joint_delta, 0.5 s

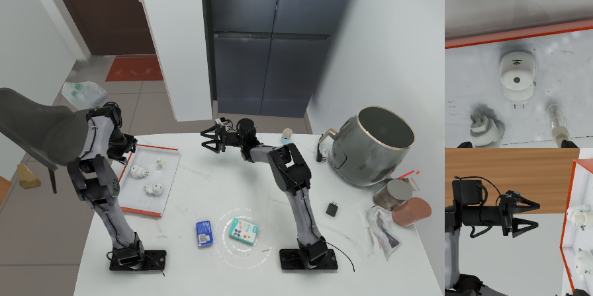R joints 26 134 85 50 -63 92, 436 72 175, 2 100 2, -4 2 -100, 68. L joints 11 114 107 -83 1 -61, 369 383 148, -1 -1 -100, 95 -30 -1, 62. Camera -166 -24 980, 57 2 -82, 0 -100 -3

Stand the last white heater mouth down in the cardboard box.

done
